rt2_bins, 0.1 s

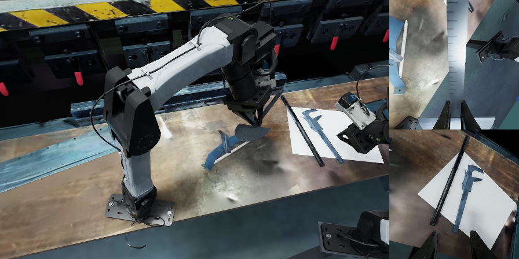R 252 -250 161, 54 18 -82, 64 -72 26, 41. L 195 19 235, -21 -46 -86, -44 -75 51, 14. Camera -187 123 717, 57 8 -82, 14 -99 0

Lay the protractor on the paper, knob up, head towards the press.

0 124 132 133 129 117 138 142 123 126 134 119 137 134 255
